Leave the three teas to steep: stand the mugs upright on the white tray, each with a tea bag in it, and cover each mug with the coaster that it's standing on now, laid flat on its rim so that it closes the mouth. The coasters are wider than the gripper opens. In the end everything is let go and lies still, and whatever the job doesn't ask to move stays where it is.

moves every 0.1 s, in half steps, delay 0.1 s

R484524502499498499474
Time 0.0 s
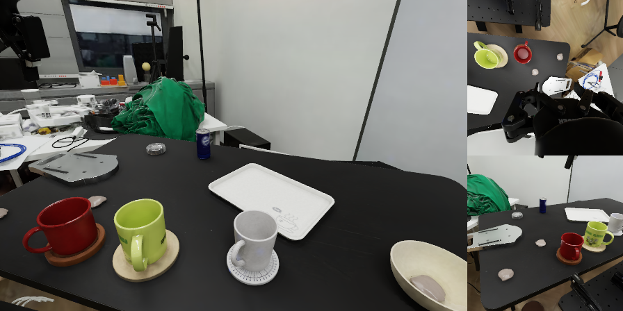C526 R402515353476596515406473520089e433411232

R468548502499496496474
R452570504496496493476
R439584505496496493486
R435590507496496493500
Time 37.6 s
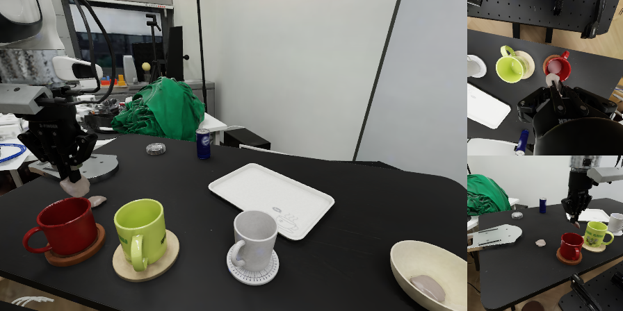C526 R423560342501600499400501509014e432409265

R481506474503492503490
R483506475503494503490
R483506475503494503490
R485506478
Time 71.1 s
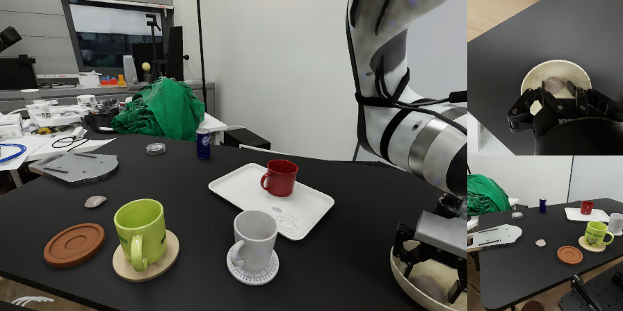C526 R588595316500600499422501563062e500457291

R501504504
R496504501
R494502500
R494502500
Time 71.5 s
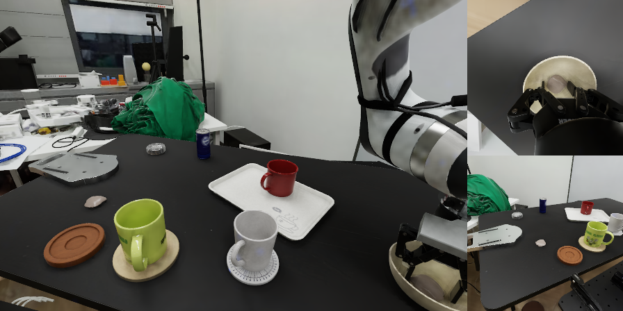C526 R590596317501600500423501563062e500458291

R494502500
R494502500
R494502500
R494502500
R493502499499500501460
R494502497499500501460
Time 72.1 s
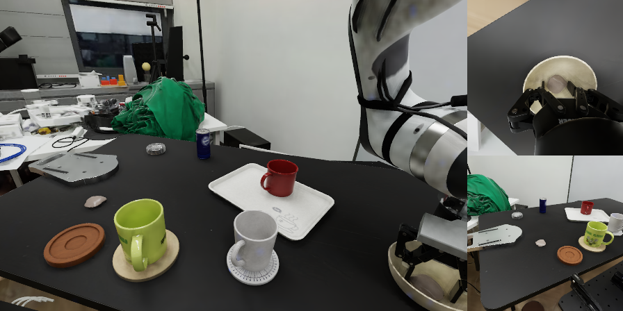C526 R590596317501600500422501563061e500458291

R494502497499500501460
R494502497499500501460
R494502497499500501460
R494502497499500501460
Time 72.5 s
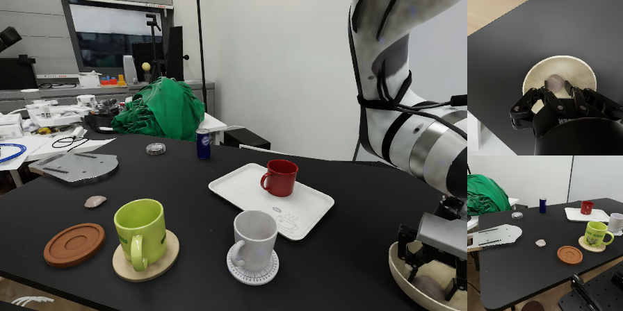C526 R590596317501600500422501563050e500457291

R494502497
R494502497
R494502497
R494502497
R494502497
R494502497
R494502497
R494502497
R494502497
R494502497
R494502497
R494502497
R494472497
R494444497
R482402507
R469362518499502501490
R448364531
R429384537
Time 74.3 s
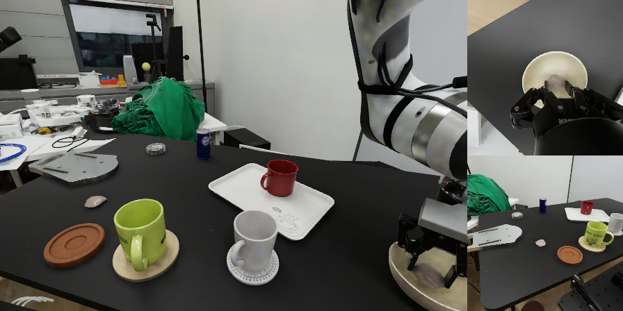C526 R589589321501600501422500562050e498454291

R415414540496506501490
R427442524494506500490
R428454523494506500490
R433458524493506499490
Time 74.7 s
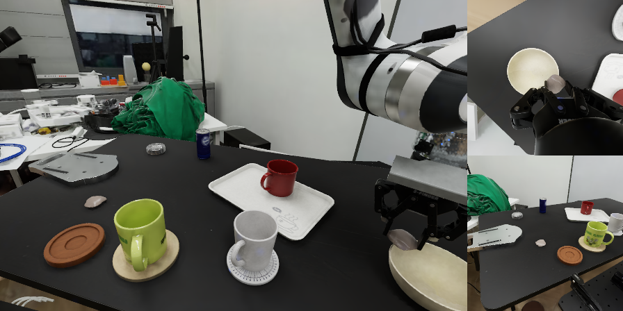C526 R578579331499600502422498562050e490444293

R430458533494506497490
R444460524494504494490
R443460528496504493490
R441462529496506493490
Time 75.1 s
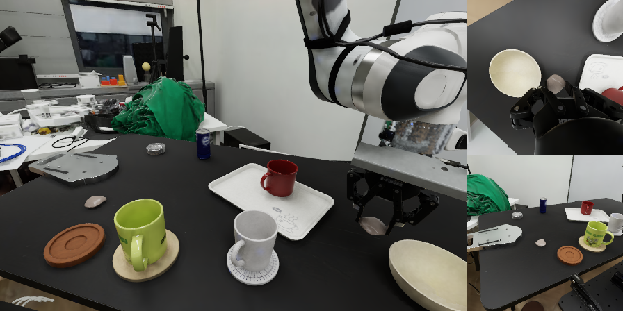C526 R569578337498600502422497562050e486442296

R436462535497506494490
R447464527496506496490
R445464531497504494490
R443464534496506493490
